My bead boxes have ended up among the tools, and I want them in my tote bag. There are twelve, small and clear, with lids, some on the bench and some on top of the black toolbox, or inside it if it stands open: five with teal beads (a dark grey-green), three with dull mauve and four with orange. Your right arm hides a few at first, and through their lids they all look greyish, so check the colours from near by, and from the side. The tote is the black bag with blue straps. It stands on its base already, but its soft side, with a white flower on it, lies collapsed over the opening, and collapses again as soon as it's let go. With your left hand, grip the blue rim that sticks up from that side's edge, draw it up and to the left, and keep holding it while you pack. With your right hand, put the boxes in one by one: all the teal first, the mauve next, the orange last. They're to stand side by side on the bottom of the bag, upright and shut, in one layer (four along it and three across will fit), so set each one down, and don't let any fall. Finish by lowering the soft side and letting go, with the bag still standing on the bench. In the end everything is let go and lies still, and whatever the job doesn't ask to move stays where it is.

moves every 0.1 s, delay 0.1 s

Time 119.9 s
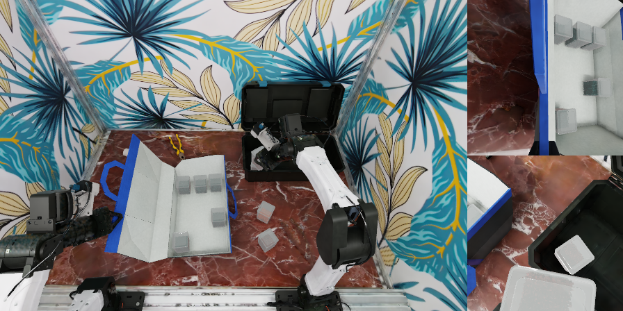C551 R522671383457578545571498570053 L420662323534573560588453507005

R460498460497479502490
R462497461497479501490
R462497460497479501490
R462497461497479501490
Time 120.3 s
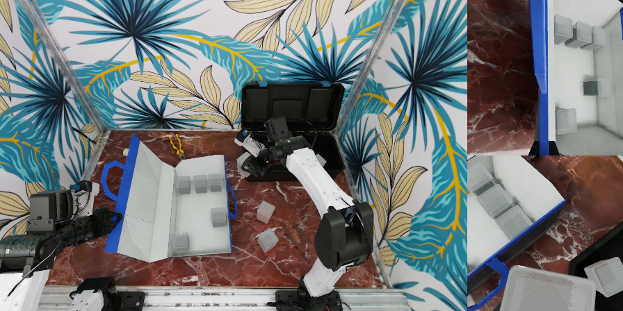C551 R509672376449578536556499583053 L420662323534573560588453507005

R463496464498480502490
R462495465498479502490
R461495466497479502490
R463496468497480501490
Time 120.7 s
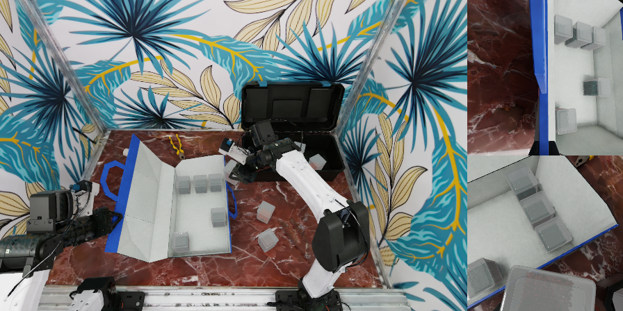C551 R498671368443578526539498592053 L420662323534573560588453507005

R462500466496479501490
R463502465495479500490
R465501466495480500490
R464501465495479500490
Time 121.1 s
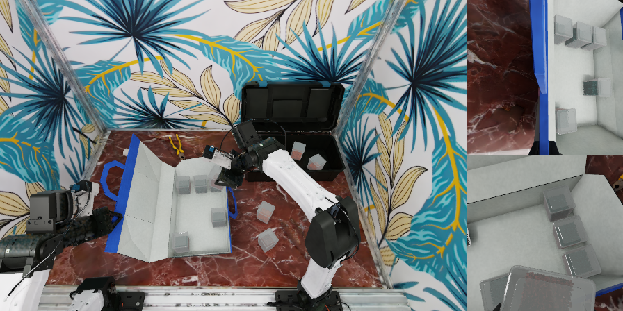C551 R485671361439578515520497598053 L420662323534573560588453507005

R464502464495479500490
R466503464495480500490
R467508464494480500490
R467511464494479500490
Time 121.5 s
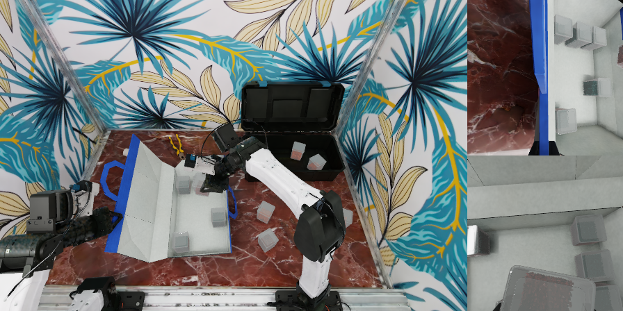C551 R472671354437578503501497600053 L420662323534573560588453507005

R469512465494480500490
R479509471495485500490
R487511475495489500490
R493513480495491500490
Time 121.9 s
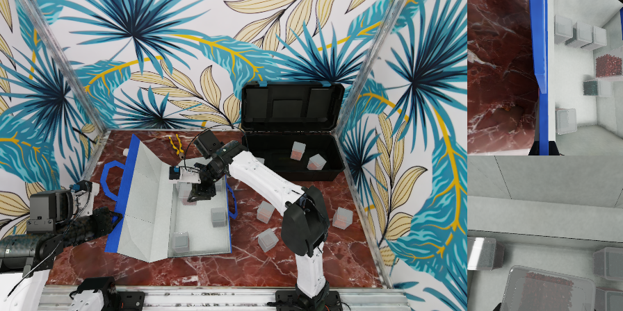C551 R463675348438578492484498599053 L420662323534573560588453507005

R493516482495492500490
R492519482495492500490
R493519481494493500490
R495517482494494499490
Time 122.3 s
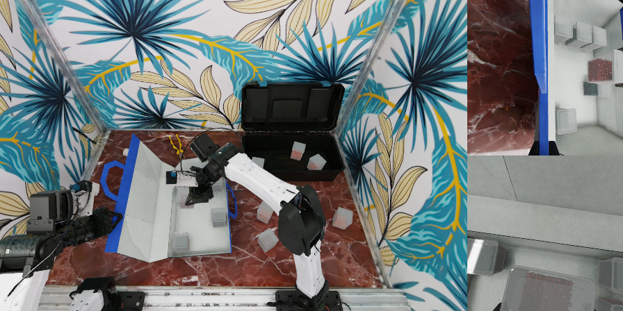C551 R460678347439578489479497598053 L420662323534573560588453507005

R496515483494495499490
R497514484494495499490
R497514483494495500490
R498515483494495500490
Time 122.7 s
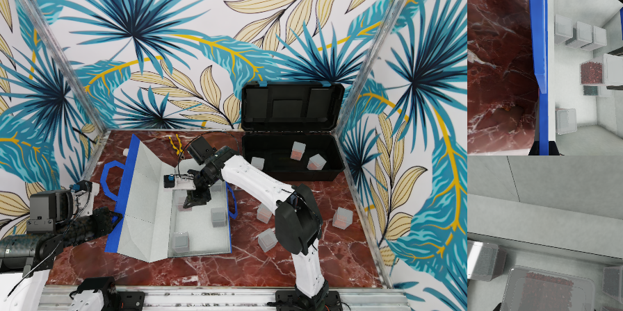C551 R458681346439578488476497597053 L420662323534573560588453507005

R499513483494495499490
R500510484494496499490
R501508485494497499490
R501506485494497500490
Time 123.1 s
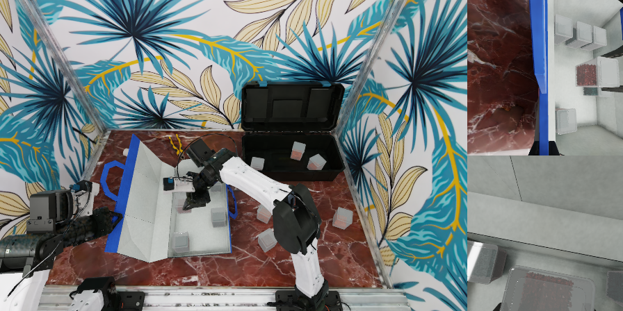C551 R458683345439578486474497597053 L420662323534573560588453507005

R501506485494497499490
R502506485494497499490
R502505486495497499490
R503505489495498499490
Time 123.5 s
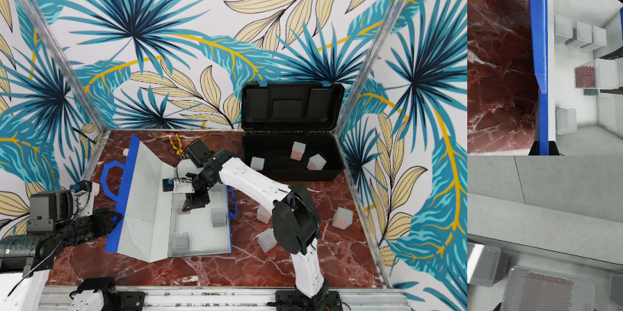C551 R457683344439578485473498596053 L420662323534573560588453507005

R503502493497499499490
R503500497
R502499499
hold
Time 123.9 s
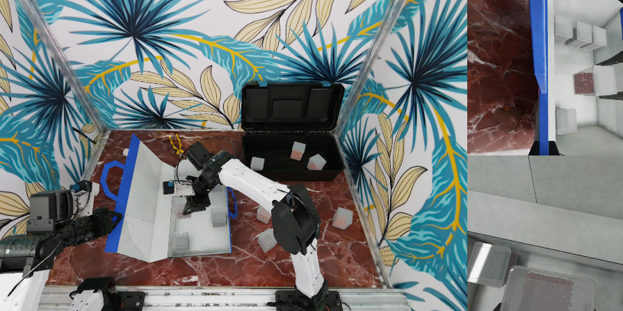C551 R457685342440578481472502596053 L420662323534573560588453507005

hold
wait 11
R496502503501500501490
R492506504502500502490
R488514504502500502490
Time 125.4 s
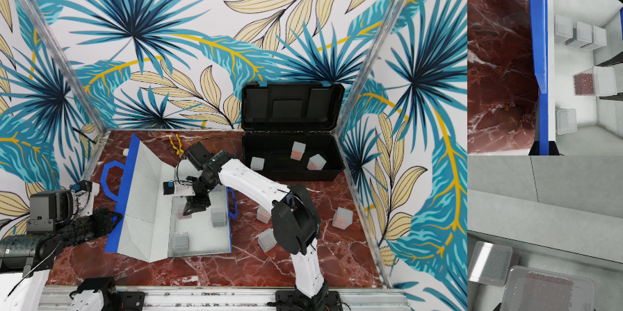C551 R458685341440578481472502596053 L420662323534573560588453507005

R484522504
R484529503
R484536504
R488541504
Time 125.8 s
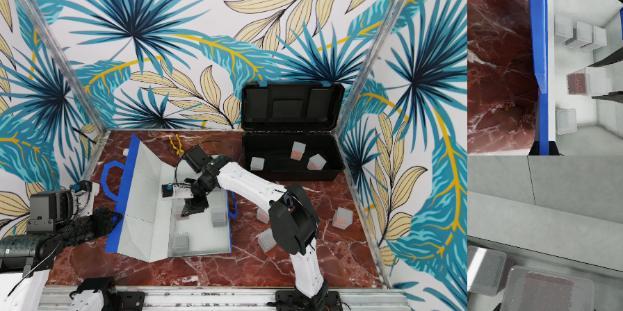C551 R455689341439577481470500595053 L420662323534573560588453507005

R491541504
R493536504
R493532504500502500490
R493526505
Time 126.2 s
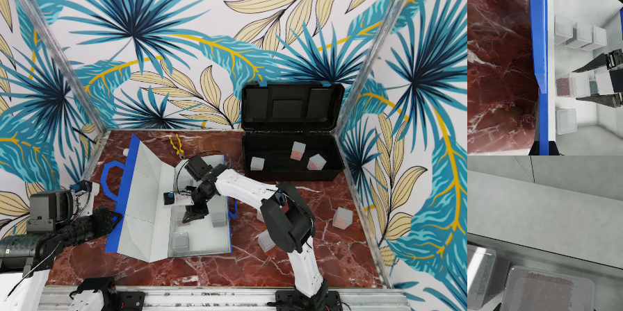C551 R455699341440577480470501595053 L420662323534573560588453507005

R494524504
R495520503500502499490
R496518502
R496516502
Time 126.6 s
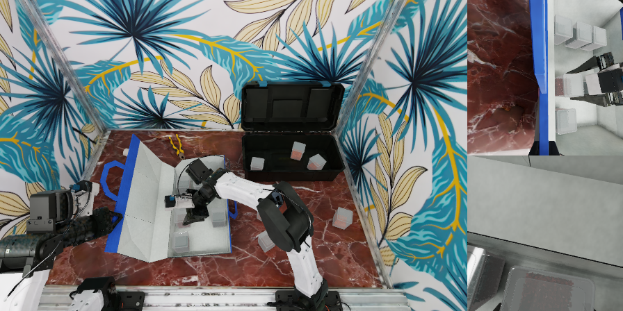C551 R455703341439577481471500596053 L420662323534573560588453507005

R497515502499501498490
R497514502499501498505
R496513502
R496511502
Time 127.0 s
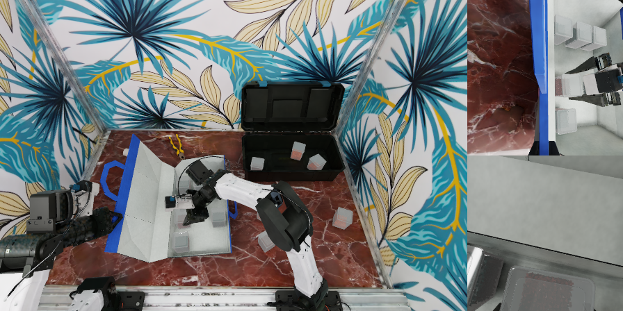C551 R455704341439577481471501596053 L420662323534573560588453507005

R496511502
R496511502
R497509502499501498514
R497504503500501499514
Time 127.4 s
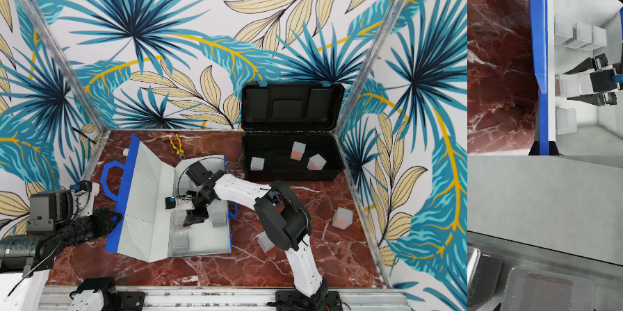C551 R454707341440577480471502596055 L420662323534573560588453507005

R498499503501501500510
R498497503
R499499502
hold
